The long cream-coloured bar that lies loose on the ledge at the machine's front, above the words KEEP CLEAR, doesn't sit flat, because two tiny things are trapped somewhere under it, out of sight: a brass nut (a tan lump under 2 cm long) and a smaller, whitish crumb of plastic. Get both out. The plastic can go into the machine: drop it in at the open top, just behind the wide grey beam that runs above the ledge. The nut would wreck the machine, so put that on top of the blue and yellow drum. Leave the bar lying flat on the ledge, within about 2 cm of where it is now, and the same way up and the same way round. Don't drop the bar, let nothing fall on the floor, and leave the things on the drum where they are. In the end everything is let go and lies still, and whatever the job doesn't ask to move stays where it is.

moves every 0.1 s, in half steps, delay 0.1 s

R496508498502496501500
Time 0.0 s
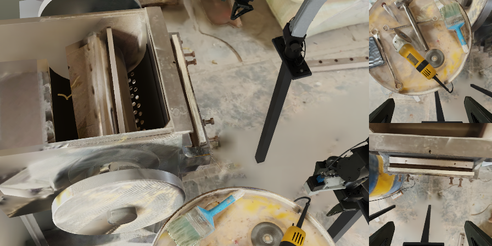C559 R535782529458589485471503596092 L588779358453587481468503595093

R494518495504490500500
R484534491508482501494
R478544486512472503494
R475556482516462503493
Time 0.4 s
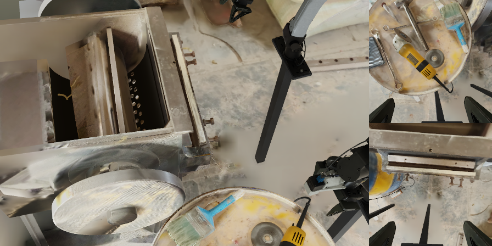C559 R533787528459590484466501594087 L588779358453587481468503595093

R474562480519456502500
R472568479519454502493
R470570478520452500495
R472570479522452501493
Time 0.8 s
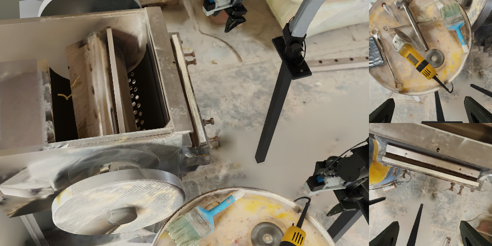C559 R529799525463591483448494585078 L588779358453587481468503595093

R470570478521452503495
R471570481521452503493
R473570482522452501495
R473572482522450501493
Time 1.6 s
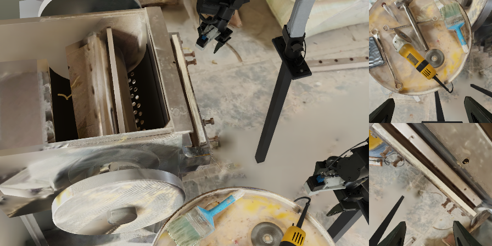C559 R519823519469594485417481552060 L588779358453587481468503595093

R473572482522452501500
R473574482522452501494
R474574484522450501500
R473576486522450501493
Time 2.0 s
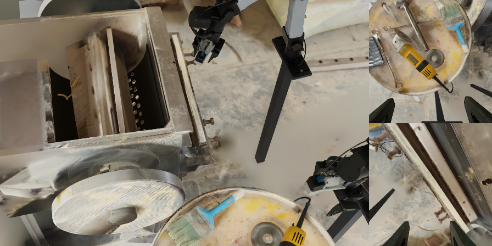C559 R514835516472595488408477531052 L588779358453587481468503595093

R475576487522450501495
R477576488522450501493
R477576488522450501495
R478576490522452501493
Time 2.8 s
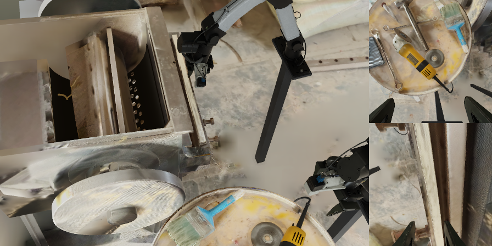C559 R507858514478597494403477489039 L588779358453587481468503595093

R484530493507478503500
R484526491507482503500
R484516493505484504500
R486514492505488504500
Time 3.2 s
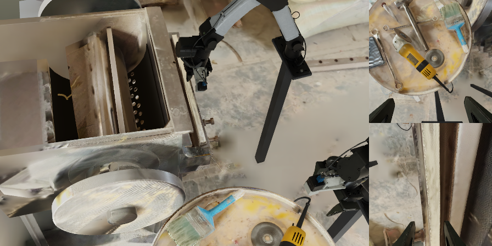C559 R506862514478597494404478481039 L588779358453587481468503595093

R484514493503492503500
R486516492501494503500
R486518492501494503500
R486510492501494503500
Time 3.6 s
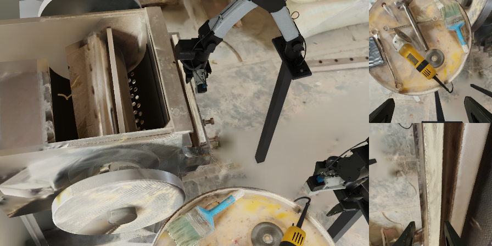C559 R506865513478597495405477479039 L588779358453587481468503595093

R490506493
R490502493
R488500492
R488500492
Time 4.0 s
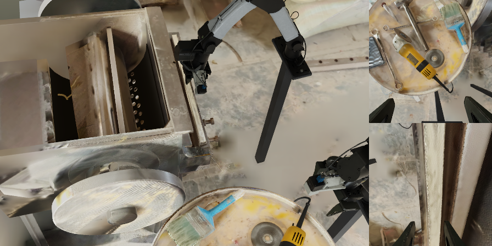C559 R506866513478597495405478479039 L588779358453587481468503595093

R488500492
R487496494
R487494494
R488492497
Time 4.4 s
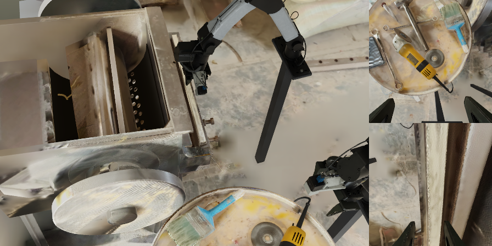C559 R505866513479598495405478477039 L588779358453587481468503595093

R495496498
hold
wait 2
R497510501
R496522500500498500500
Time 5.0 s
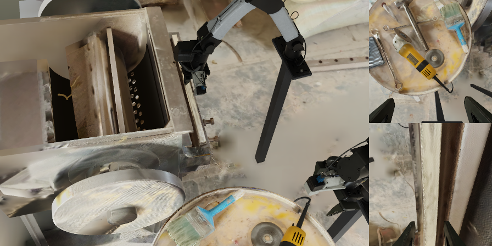C559 R504866512477597494406476477039 L588779358453587481468503595093

R498530499
R502528501501496498500
R504524502
R505516502
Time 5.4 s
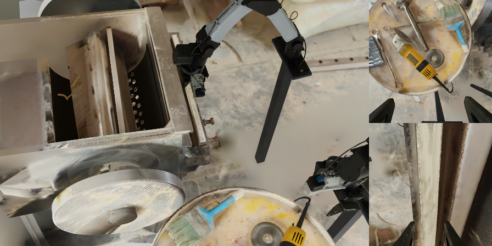C559 R502870512476597494406475475039 L588779358453587481468503595093

R507518503
R507520503
R507518503
R507518503
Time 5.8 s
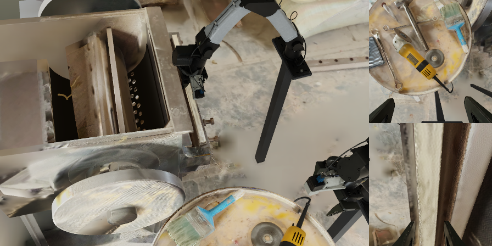C559 R502872512476597494406475475039 L588779358453587481468503595093

R505518502
R505514502
R507510503
R505506502
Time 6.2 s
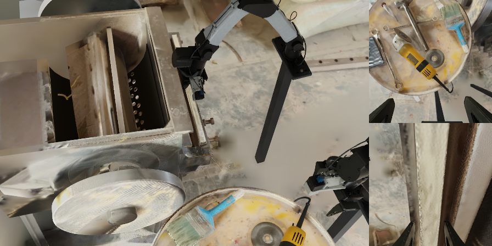C559 R502873512476597494406476475039 L588779358453587481468503595093

R505504502
R505506502
R505504502
R505504502
R505504502
R505504502
R505504502
R505504502
R505504502
R505504502
R505504502501500498461
R504502502501500498461
R499500502500498500476
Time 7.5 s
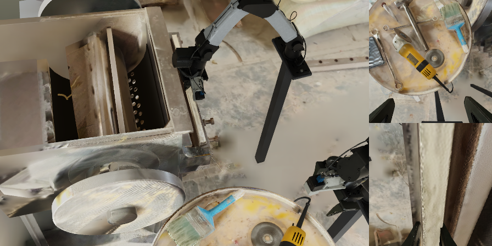C559 R503874512477597494406476475025 L588779358453587481468503595093

R500500500500498500476
R500500500500498500476
R500494500
R497488501
R498476499
R498464499
R495454498
R492444499
R488446497499498506490
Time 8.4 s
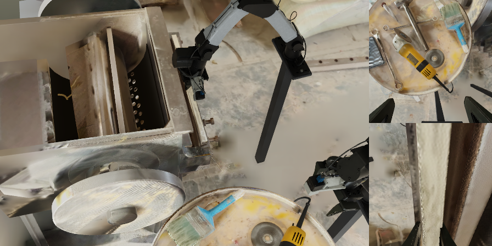C559 R504874512479598495405479475024 L588779358453587481468503595093

R482446496499498508490
R478446495498498510490
R478446495497500512490
R476446494497500512490
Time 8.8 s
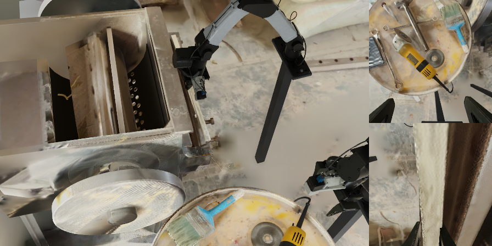C559 R505874513481598495405481474024 L588779358453587481468503595093

R478446495497500512490
R476448496497500512490
R466448492495504515490
R459448488492506518490
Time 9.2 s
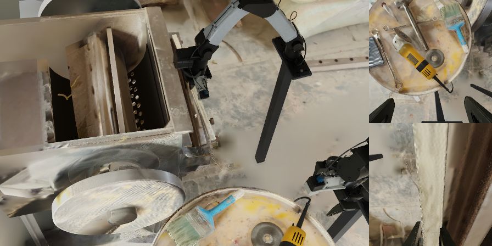C559 R508874514486599497405486471024 L588779358453587481468503595093

R461450489495504517490
R466458494495504515490
R471472496499502513490
R477486497500500509478
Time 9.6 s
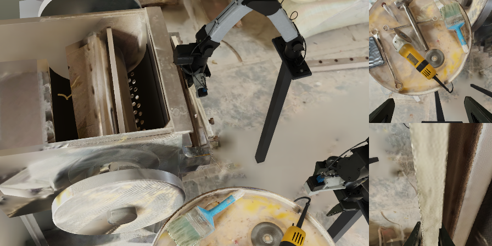C559 R505868512480598494405479475021 L588779358453587481468503595093

R486496498500498504479
R491498500501498503479
R491500500
R494500499
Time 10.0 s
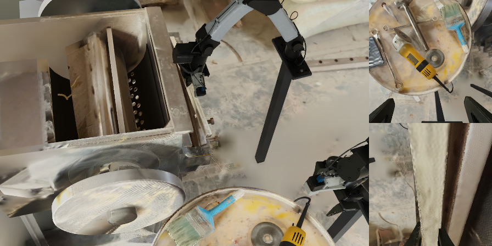C559 R504868512479598493406478475021 L588779358453587481468503595093

R496502500
R499504502
R501506503
R501506503
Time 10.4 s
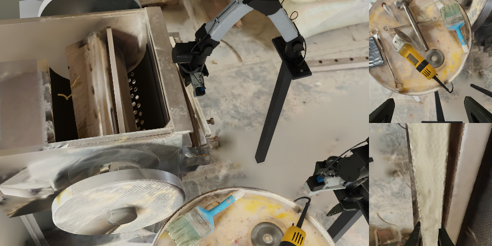C559 R503867512478597493406477474021 L588779358453587481468503595093

R501506503
R502506501
R502506501
R501504503
R501504503
R502492501
R504478502
R504450502
R504426502502502501490
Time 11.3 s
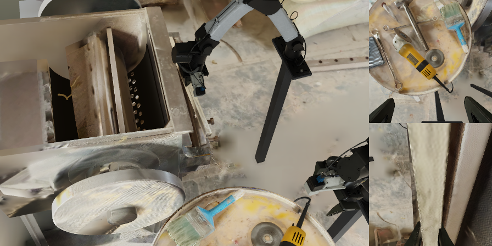C559 R504866512480598494406479473021 L588779358453587481468503595093

R497388501499504506490
R487354499497504512490
R481332498497506516490
R479326497496506518490
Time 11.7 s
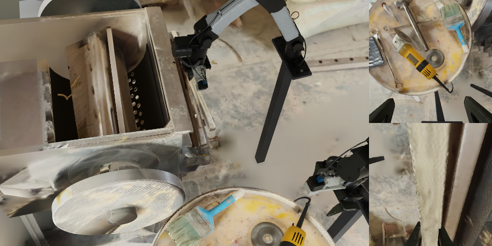C559 R505852512484599495405483473021 L588779358453587481468503595093

R483340499497508516490
R487358501497508512490
R475388498499508508490
R459408493499508508490
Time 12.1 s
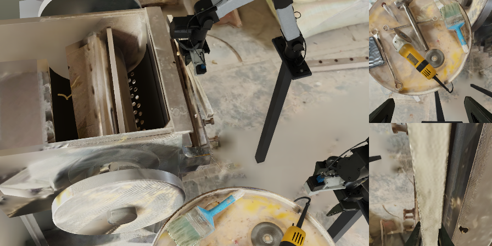C559 R503830512481598494406480474021 L588779358453587481468503595093

R436440487499508508490
R422480483500508504490
R426522485502506496490
R442540487502506490490
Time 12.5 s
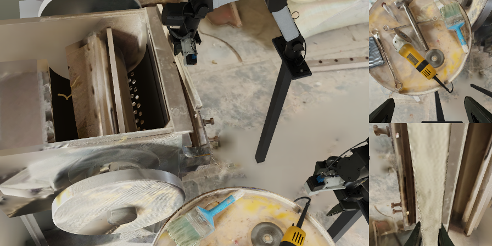C559 R490819509473596493407472475021 L588779358453587481468503595093

R460536491501506492490
R471528496501506498490
R481520498500506500490
R486522496
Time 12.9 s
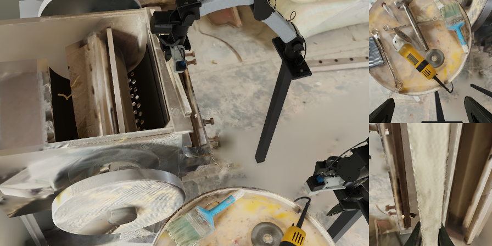C559 R485824508476597495406475476021 L588779358453587481468503595093

R489528495
R494532495
R500536496498502495490
R506538496497502492490
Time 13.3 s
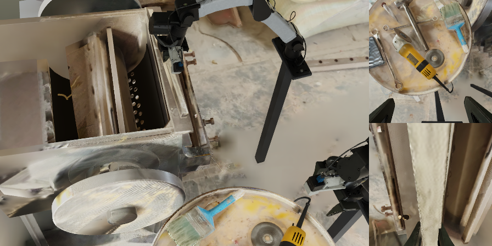C559 R482825507472596495407472477021 L588779358453587481468503595093

R512546497498502490490
R514552498499502488490
R519552497498502486490
R521544496498502486490
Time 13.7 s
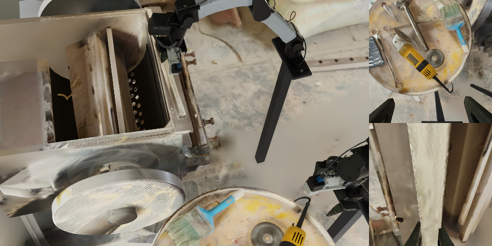C559 R481826508471595497407471477021 L588779358453587481468503595093

R522544495495502487490
R522544495496502485490
R523540493496502485490
R524536491493502486490
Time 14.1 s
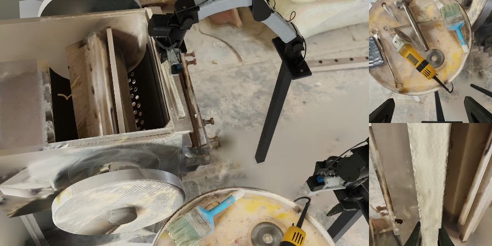C559 R481827508470595498407470476021 L588779358453587481468503595093

R523536493493502486490
R523536493493502486490
R520526489492502488490
R514518489489504491490
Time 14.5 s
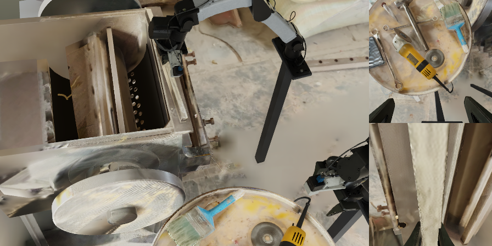C559 R482830508473596499407473473021 L588779358453587481468503595093

R510512487488506492490
R509510489490506493490
R507508490492506494490
R506506492494504495490
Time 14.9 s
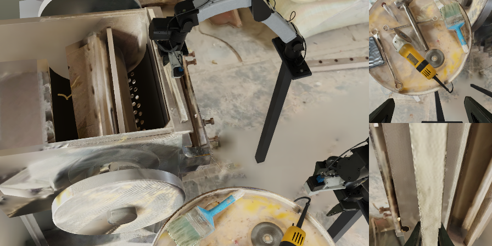C559 R483831508474597498407474475021 L588779358454587481468503595093

R505506494495502496490
R502506496
R502504496
R501504498
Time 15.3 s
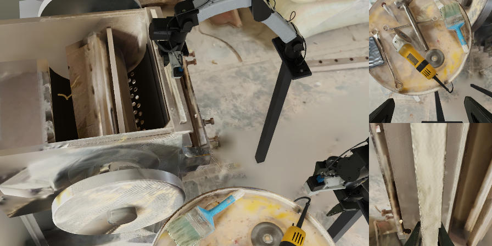C559 R483831507475597496406475477021 L588779358454587481468503595093

R498504499
R498504499
hold
hold
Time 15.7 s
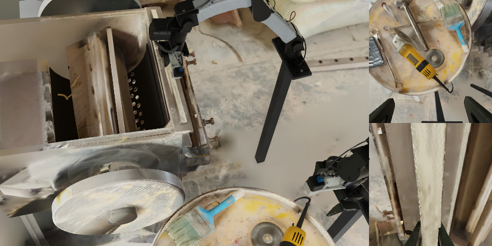C559 R484831507476597496406475478021 L588779358454587481468503595093

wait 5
R497500501500498500514
R497500501500498500505
hold
R501512513509498500500
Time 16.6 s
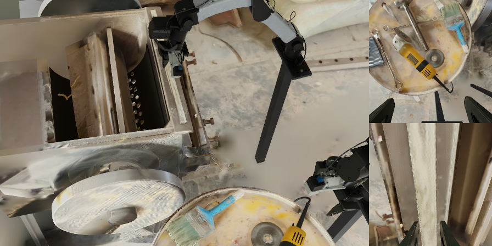C559 R484830505476597491405475480026 L588779358454587481468503595093

R498512514510498502500
R499512513511498500500
R499512513511498500500
R499512513510498502513
R499512513508498501513
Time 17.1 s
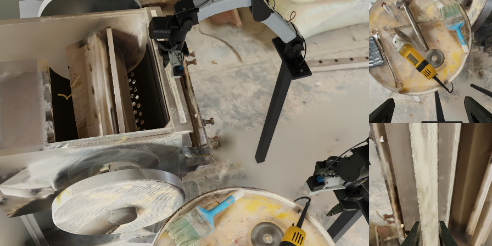C559 R483830505475596491406474479032 L588779358454587481468503595093

R503512512510498498507
R511508509507498494500
R511506505504500495500
R506504501
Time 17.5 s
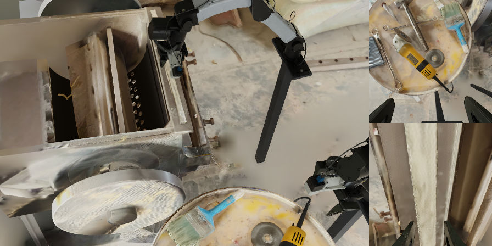C559 R483830507474596495406473478039 L588779358454587481468503595093

R507490499
R504474500
R500448500
R492428499495500506500
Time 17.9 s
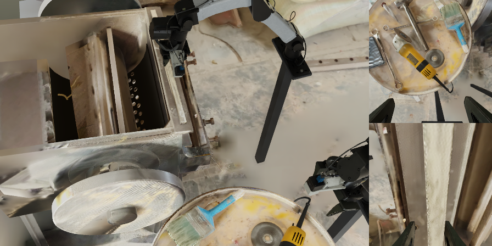C559 R485827508478597496405477477039 L588779358454587481468503595093

R505444509490508507500
R512460516486516507500
R536474533480528506500
R549468543472538509500
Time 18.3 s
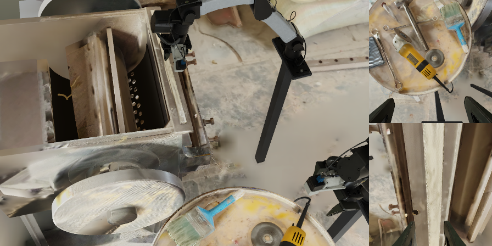C559 R487824510477597496405476480039 L588779358454587481468503595093

R558466546467544510500
R562470543465546509500
R563480541464546506500
R561486540463548505500
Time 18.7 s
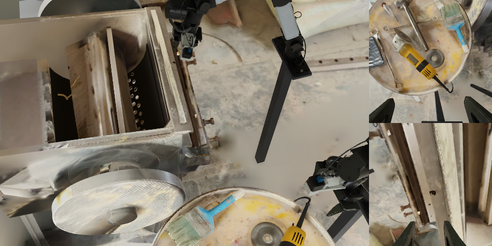C559 R496821519470595491405470502039 L588779358454587481468503595093

R557490543462548507500
R552494545462548507500
R545506546462546507496
R536516547462544507500
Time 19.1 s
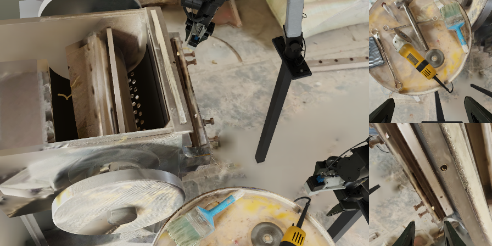C559 R506823530462591486411468533038 L588779358454587481468503595093

R525528546461544504500
R515534546461544504500
R500540539461544504500
R495544537460542506500
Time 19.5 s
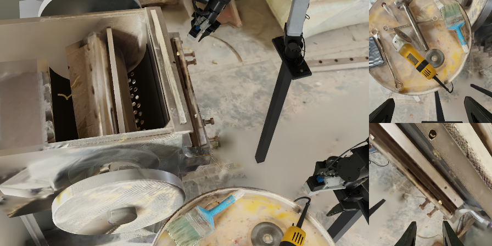C559 R509829539456588483421471554036 L588779358454587481468503595093

R487546534460542506500
R487554534460544502500
R486562531459544499500
R488570532459544499500
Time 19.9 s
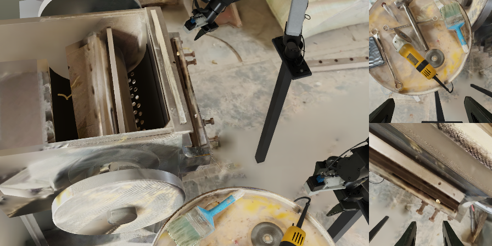C559 R505838549445582482440476576036 L588779358454587481468503595093

R487570534459544499500
R489568535459544499500
R486570531459544499500
R485570528458542501500
